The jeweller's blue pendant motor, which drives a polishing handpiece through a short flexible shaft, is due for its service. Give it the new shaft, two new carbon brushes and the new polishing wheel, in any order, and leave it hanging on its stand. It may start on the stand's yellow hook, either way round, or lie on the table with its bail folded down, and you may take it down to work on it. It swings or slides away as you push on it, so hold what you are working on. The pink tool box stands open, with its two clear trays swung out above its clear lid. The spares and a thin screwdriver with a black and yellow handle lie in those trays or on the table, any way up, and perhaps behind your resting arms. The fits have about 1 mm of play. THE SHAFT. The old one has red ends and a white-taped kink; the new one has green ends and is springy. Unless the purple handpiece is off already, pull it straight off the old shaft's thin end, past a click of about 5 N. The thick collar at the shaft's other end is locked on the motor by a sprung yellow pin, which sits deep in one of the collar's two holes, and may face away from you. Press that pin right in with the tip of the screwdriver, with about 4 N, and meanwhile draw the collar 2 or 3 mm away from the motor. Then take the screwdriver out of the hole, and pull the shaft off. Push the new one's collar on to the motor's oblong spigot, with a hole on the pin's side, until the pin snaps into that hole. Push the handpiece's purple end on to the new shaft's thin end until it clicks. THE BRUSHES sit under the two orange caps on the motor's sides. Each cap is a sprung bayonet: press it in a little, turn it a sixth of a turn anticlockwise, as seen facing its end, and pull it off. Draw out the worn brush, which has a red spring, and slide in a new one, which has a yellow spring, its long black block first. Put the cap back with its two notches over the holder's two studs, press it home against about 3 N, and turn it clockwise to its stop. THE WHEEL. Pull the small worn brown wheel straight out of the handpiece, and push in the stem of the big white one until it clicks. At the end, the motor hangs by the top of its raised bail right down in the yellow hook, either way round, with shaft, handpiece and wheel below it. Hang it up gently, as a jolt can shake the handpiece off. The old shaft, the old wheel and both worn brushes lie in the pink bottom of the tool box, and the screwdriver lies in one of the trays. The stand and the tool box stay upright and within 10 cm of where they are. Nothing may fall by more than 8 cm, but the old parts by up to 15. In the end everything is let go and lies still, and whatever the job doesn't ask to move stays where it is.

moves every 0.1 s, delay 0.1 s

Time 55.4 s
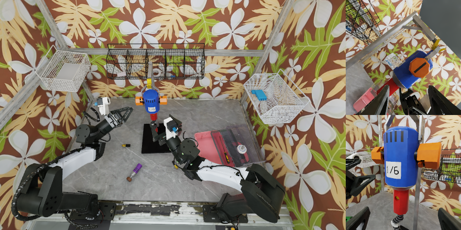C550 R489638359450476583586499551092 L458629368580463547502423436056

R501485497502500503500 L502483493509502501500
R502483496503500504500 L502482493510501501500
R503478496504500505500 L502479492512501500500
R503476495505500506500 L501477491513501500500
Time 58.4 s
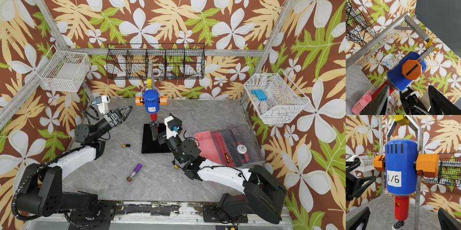C550 R489634358450473583586500552092 L458625366581460543502428431056

hold
hold
hold
R492492507502497503500
R484483514504494505500
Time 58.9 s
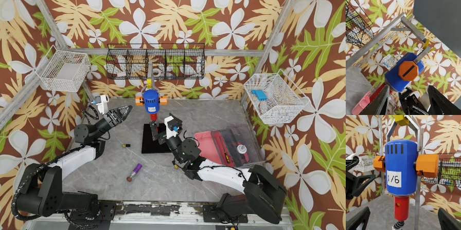C550 R489634358450473582586500552092 L458624366581459543502429430056

R477487524502494503500
R475499527499495500500
R480508521497495498500
R482512518496496496500
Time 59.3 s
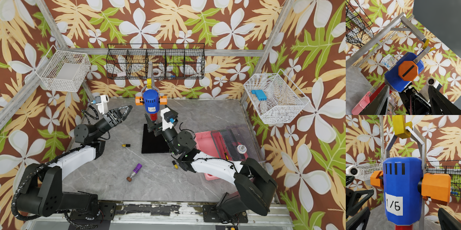C550 R484627365450467580584502554092 L458624366581459542502429429056

R484513518495497495500
R484514518495498495500
R485516516495498495500
R488515514495498495500
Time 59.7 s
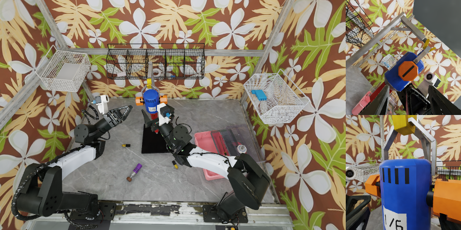C550 R480626370449468580584502555092 L458624366581460542502429429056

R490514513496499496500
R491512512496499496500
R491512510497499497500
R495510507498499498500
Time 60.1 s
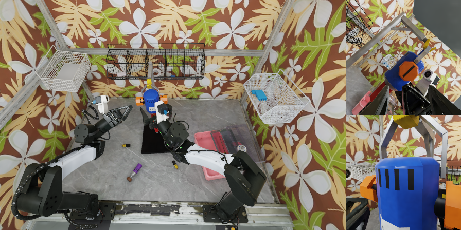C550 R479626372448469580584501555092 L458624366581460542502429429056

R499508503499500498500
R500507502
R500508503
R500508503
R500508503
R500508502
R500508503
R500508502
R500508502
R499508502
R499507502
R500507502
R500507502
R499508502
R498516504498499497500
R497524505497498495500
R497524505497498495500
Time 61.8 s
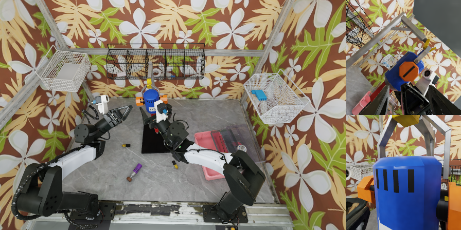C550 R478626373448469580584501554092 L458624366581460542502429429056

R497524505497499495500
R496522503497499496500
R498510500498500498500
R500497497500500501500
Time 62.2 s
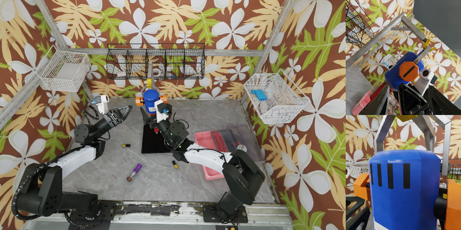C550 R479627374448470580584500555092 L458624366581460542502429429056

R500500499
R500504500499500499500
R500504500
R500504500
R500504500
R500504500
R500504500
R500504500
R500504500
R500504500
R500504500
R500504500
R500504500
R500504500
R500503500
R500502499
R500502499
R500502499
hold
R500502499
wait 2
